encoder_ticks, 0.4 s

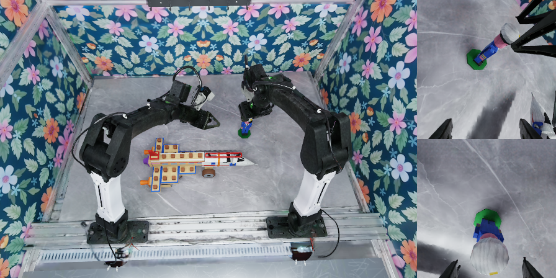R joints 18 105 90 -57 1 3, 396 -174 138, 26 7 -96, 28 -96 1, 60. L joints -29 112 79 -16 42 -4, 373 -27 135, 9 -81 -58, -69 -47 55, 59. Camera -148 10 877, 51 -2 -86, -3 -100 1
2253,3247,3069,1404,2059,2077,60,1717,3318,2947,1867,2521,2004,59

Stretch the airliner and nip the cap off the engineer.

2266,3178,3056,1350,2004,1969,63,1720,3206,2972,1643,2420,2191,60
